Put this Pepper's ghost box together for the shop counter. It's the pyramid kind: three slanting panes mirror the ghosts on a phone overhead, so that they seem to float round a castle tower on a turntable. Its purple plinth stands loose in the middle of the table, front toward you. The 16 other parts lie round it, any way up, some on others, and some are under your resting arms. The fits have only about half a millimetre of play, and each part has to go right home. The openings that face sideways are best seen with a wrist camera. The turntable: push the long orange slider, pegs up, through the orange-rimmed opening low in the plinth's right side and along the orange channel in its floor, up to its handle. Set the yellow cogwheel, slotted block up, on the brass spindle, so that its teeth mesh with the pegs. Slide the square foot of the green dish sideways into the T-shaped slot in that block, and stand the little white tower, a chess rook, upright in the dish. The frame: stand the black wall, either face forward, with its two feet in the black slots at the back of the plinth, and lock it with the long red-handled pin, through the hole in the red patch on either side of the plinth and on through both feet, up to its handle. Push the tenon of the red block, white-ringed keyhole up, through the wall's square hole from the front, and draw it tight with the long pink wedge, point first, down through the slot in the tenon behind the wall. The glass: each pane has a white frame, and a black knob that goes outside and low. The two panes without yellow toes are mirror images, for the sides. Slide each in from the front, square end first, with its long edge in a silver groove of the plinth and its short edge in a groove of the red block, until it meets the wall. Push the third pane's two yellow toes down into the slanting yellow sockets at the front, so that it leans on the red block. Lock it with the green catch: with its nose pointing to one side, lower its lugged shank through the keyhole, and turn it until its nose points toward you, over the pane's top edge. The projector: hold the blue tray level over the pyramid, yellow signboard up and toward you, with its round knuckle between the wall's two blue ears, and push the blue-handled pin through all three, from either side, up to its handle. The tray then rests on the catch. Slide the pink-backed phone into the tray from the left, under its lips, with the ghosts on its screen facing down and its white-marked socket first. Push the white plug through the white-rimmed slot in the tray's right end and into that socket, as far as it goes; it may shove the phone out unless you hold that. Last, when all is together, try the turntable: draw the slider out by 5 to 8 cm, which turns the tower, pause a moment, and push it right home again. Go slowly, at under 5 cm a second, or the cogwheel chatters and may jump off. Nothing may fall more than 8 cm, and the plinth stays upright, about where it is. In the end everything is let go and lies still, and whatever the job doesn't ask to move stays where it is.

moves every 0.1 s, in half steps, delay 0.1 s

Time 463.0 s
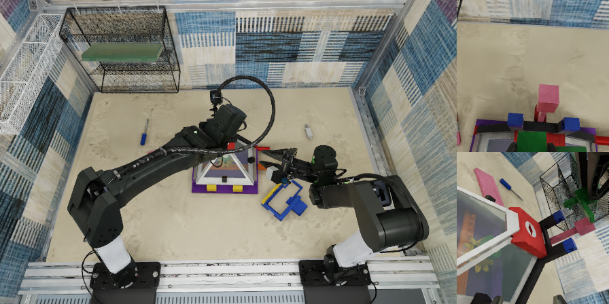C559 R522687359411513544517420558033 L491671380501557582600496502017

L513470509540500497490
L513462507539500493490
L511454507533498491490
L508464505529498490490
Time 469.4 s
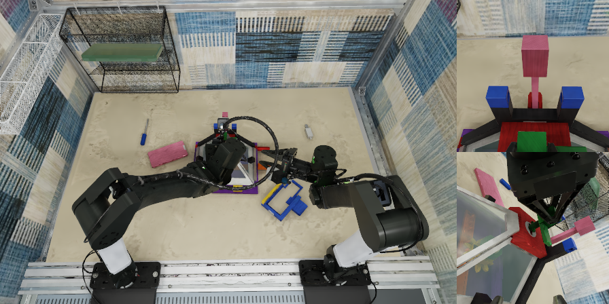C559 R522687359411513544517420558033 L493684378502539592600501498018

L508502497
L508502501
L502504504502502498490
L500504506502504498490
L502506502
L506504500502502500490
L504502498502498500490
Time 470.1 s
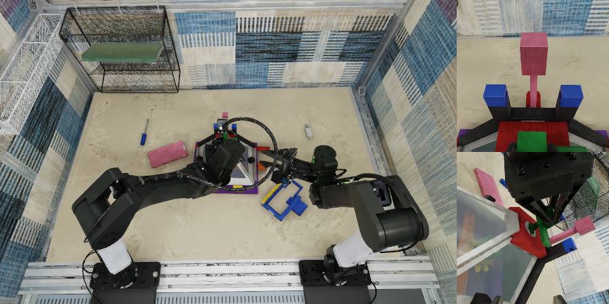C559 R522687359411513544517420558033 L493684378503538592600499497018

L504504496500494500490
L504504500
L504504500
L502506504502498504490
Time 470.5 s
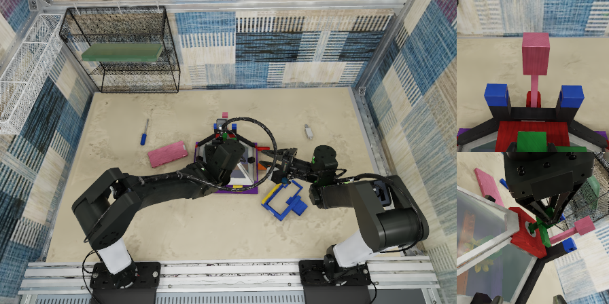C559 R522687359411513544517420558033 L493684378503538592600498498018

L500508506
L500508506502502504490
L500510506502504504490
L504514502
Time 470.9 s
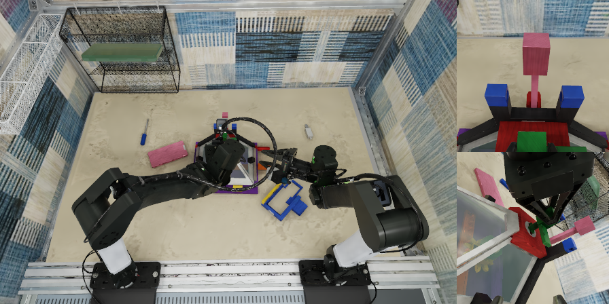C559 R522687359411513544517420558033 L493684378503538592600498497018

L506516500
L506516500500500504490
L508520501
L506522500
